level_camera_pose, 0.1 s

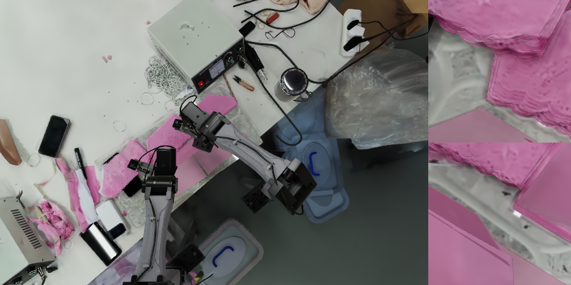R -37 839 117, -17 99 0, 33 5 94, 9. L -195 848 -8, -33 93 13, 40 1 92, 9. Camera 937, 0 99 12, 100 0 0
R491710279483599500533505594009 L451712248467593513540501592009

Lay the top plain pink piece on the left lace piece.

R484711273485599505539502592000 L444711243470594518543496590000
